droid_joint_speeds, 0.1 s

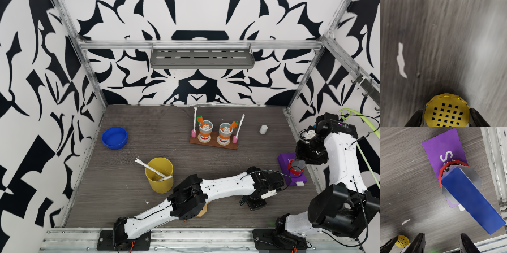R joints -22 82 80 -79 0 0, 250 -403 190, 16 -6 -98, -36 -93 0, 35. L joints -76 149 137 -66 1 1, 141 -219 20, 4 -17 -98, -96 -27 1, 44. Camera -151 59 883, 64 -1 -77, -1 -100 1

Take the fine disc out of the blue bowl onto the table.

[0.00, 0.00, 0.00, 0.00, 0.00, 0.00, 0.61, 0.00, 0.02, -0.01, 0.01, 0.00, 0.00, 0.58]
